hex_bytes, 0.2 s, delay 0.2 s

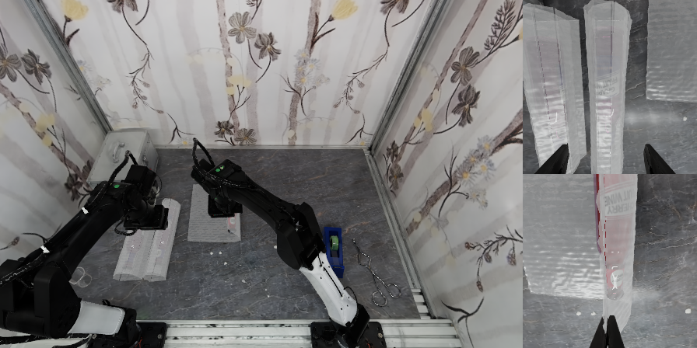R -104 769 458, -2 99 15, 100 0 9, 3. L -325 749 408, 0 98 21, 100 0 2, 68. Camera 883, 1 77 63, 100 -1 0

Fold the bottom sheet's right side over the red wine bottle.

7E27C4880809801800FF08008008008008008004B0
